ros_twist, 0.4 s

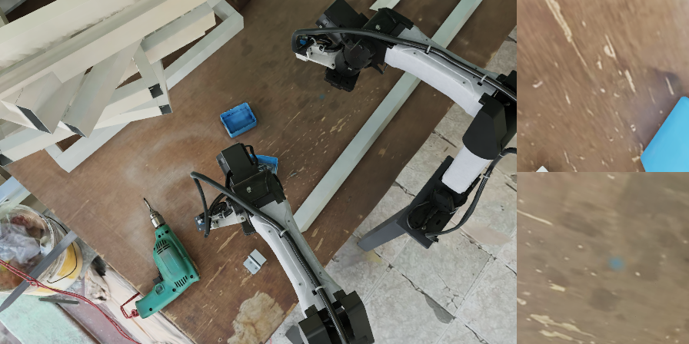R 372 -239 166, 24 0 -97, 32 -94 8, 9. L 321 107 139, 11 -1 -99, 87 -49 10, 58. Camera 182 244 1135, 17 -21 -96, -76 -65 0

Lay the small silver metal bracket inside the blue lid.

right_twist: {linear: {x: 0.000, y: 0.000, z: 0.000}, angular: {x: 0.00, y: 0.00, z: 0.00}}
right_gripper: {position: 0.008}
left_twist: {linear: {x: -0.075, y: 0.051, z: 0.008}, angular: {x: -0.26, y: -0.34, z: 0.50}}
left_gripper: {position: 0.058}
